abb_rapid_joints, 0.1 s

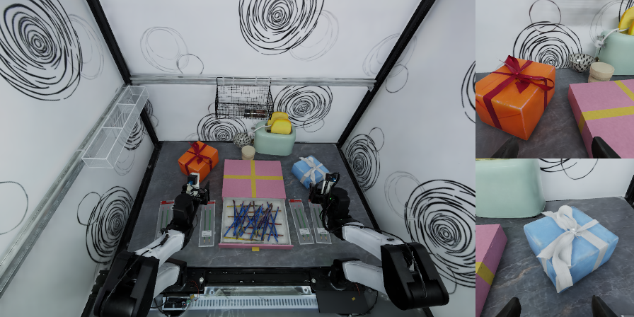R joints 6 70 18 30 5 6, 356 -290 130, 94 -1 -35, -3 -100 -5, 60. L joints -14 66 14 43 -2 -1, 342 238 172, 97 -18 -15, -18 -98 2, 60. Camera -117 97 884, 64 -2 -77, -1 -100 2
T_ROB_R: MoveAbsJ [6.0,70.0,18.4,30.5,4.8,5.9], vmax, fine, tool0;
T_ROB_R: g_MoveTo 60.2;
T_ROB_L: MoveAbsJ [-13.9,65.7,13.7,42.6,-1.7,-1.0], vmax, fine, tool0;
T_ROB_L: g_MoveTo 59.5;

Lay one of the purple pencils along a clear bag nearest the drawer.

T_ROB_R: MoveAbsJ [18.7,65.5,40.3,-12.6,13.3,16.3], vmax, fine, tool0;
T_ROB_R: g_MoveTo 24.2;
T_ROB_L: MoveAbsJ [-24.9,61.8,34.1,0.1,-13.3,-11.8], vmax, fine, tool0;
T_ROB_L: g_MoveTo 23.6;
